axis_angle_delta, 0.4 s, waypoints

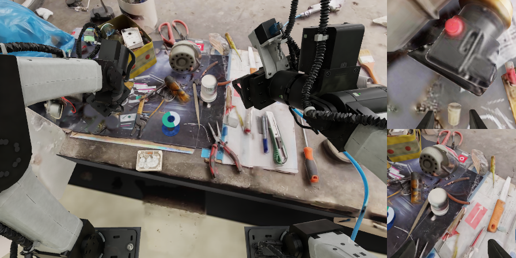R 349 -132 182, 69 37 -62, 47 -88 0, 71. L 388 258 16, 29 41 -87, 81 -59 -1, 35. Camera 55 -4 558, 41 0 -91, -1 -100 0

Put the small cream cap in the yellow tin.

right position: 0.0 0.0 0.0; gripper: 7.1
left position: 0.0 0.0 -0.2; rotation: -0.12 0.07 -0.99 0.1; gripper: 2.1
